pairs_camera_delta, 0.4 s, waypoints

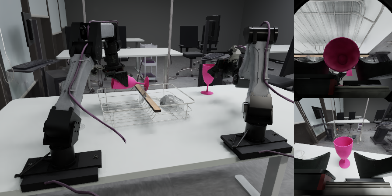R 380 -153 1161, -44 -44 78, 89 -10 44, 86. L -112 -75 1005, 10 92 37, -27 -33 90, 76. Camera 401, 0 -94 -34

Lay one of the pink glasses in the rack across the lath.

R: position x=+5 y=+1 z=+4 rotation rx=+2.1 ry=-0.5 rz=-1.9 grip=+1 | L: position x=+0 y=+2 z=+0 rotation rx=-0.1 ry=+0.0 rz=+0.0 grip=-4
